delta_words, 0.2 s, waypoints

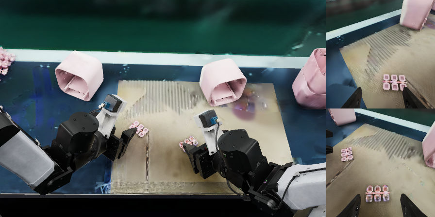R 117 689 343, -45 55 70, 85 2 53, 62. L -65 692 387, 53 46 71, 81 -1 -59, 62. Camera 733, 4 84 53, 100 -5 0

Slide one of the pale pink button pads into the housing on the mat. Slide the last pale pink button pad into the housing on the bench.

R right 4 down 8 near 9 tipnear 2 tipright 1 open 1 L right 8 down 6 near 10 tipnear 1 cw 3 tipleft 1 open 1
